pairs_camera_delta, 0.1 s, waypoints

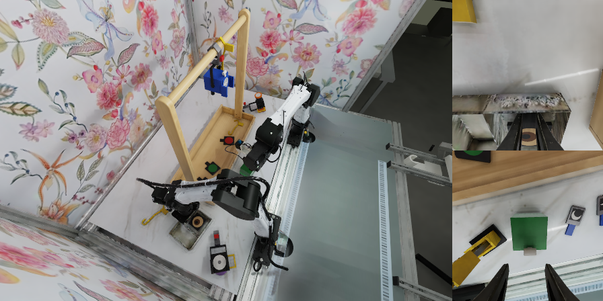R 127 65 886, -11 46 88, 60 -68 43, 46. L -157 281 846, 4 57 82, 59 -67 44, 17. Camera 883, -1 -56 -83

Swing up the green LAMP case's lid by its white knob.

R: position x=+1 y=+0 z=+0 rotation rx=-0.1 ry=+0.1 rz=+0.3 grip=-1 | L: position x=-3 y=+3 z=+4 rotation rx=+0.1 ry=-0.3 rz=+0.2 grip=-6
